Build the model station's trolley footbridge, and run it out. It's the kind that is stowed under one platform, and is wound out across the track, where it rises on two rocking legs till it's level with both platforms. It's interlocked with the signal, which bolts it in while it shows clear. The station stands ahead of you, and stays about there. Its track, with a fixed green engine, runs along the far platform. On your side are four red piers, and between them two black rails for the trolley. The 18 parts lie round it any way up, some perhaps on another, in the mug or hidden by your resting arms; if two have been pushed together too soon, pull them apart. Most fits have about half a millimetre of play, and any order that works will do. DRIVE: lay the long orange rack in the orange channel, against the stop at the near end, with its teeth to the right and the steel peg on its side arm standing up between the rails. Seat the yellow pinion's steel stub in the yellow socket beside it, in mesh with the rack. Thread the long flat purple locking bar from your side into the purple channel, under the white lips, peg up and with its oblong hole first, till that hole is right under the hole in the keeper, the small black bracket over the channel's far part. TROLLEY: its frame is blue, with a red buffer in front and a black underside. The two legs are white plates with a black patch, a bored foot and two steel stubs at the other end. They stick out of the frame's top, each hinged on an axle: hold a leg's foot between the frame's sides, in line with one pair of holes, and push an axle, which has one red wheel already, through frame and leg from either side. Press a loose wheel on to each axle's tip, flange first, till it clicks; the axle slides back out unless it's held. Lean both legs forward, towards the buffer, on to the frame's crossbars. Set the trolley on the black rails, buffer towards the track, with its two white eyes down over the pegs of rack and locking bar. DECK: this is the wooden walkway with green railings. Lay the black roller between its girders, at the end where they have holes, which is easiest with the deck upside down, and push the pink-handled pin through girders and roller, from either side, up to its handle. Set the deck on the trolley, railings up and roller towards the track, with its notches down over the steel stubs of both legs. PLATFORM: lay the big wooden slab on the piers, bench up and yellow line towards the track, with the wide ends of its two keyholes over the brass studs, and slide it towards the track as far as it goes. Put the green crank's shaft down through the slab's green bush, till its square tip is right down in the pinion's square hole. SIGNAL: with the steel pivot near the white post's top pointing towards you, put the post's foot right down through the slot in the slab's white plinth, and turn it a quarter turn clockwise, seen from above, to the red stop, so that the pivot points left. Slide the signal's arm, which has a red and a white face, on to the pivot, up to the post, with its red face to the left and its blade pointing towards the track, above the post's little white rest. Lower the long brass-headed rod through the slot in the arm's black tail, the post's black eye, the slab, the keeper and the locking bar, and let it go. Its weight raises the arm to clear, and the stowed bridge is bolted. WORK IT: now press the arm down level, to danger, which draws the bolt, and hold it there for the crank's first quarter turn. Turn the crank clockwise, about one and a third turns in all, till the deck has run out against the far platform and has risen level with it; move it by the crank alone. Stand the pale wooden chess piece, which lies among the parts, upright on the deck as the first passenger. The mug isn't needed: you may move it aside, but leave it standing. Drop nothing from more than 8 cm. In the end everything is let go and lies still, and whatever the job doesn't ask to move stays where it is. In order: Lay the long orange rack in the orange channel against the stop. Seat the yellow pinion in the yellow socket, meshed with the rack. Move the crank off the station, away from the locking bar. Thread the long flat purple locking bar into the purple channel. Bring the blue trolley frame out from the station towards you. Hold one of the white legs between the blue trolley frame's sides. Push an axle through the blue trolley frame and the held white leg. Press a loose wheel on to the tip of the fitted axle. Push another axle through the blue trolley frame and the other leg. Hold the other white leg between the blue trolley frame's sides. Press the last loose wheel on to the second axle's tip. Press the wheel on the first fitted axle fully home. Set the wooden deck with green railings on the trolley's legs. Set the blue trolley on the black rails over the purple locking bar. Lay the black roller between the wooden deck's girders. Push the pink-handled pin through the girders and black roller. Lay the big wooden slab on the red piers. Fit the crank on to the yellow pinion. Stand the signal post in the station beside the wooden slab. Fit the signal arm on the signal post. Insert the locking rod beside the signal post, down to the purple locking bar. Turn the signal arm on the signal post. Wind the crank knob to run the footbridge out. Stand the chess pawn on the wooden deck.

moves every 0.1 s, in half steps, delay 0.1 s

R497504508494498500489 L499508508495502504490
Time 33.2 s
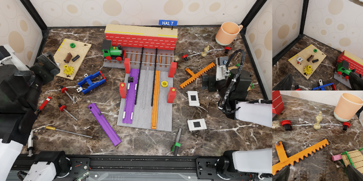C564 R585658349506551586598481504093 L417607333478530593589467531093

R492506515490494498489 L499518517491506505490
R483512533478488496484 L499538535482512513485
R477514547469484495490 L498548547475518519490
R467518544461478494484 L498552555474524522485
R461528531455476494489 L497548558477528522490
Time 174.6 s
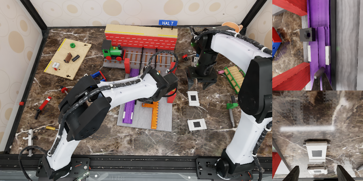C564 R563661330499596471600500497061 L492667330457581539586550489004

hold
L498500501
L500500503
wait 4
L497492497
L498484494
L496462493
L498442494
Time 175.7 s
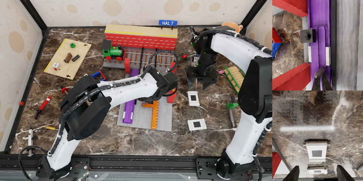C564 R563661330499596471600500497061 L492666330457581539585551488004

L491416508496506498517
L484396522492510494517
L469376537486516491525
L460360545481520487516
L452356542480528486524
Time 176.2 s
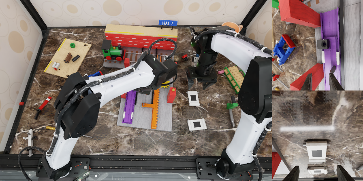C564 R563661330499596471600500497061 L489650338460583538586549483036

L448360532477534486516
L442370516478538487524
L443372510480542486516
L440408504477542491522
L442440503473542494514
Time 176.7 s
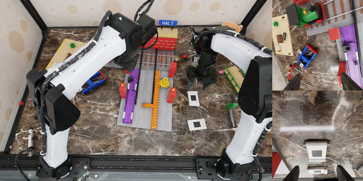C564 R563661330499596471600500497061 L476627349471589535584541465073

L445494498467538499508
L452530497463536503500
L471536494469530501500
L473550494467530499500
L472566495465528499500
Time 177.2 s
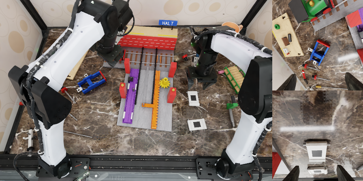C564 R563661330499596471600500497061 L464628351472593522575536445081

L475564498466524498500
L470566499466524495500
L469566498467526492500
L475558495471522491500
L472560495470522489500
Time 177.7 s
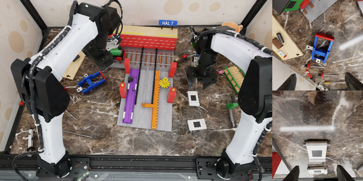C564 R563661330499596471600500497061 L453640351470595505567524430081

L475560493470522487500
L475558490470522487500
L489542491478516487500
L496536490484514488500
L502532487485512486500
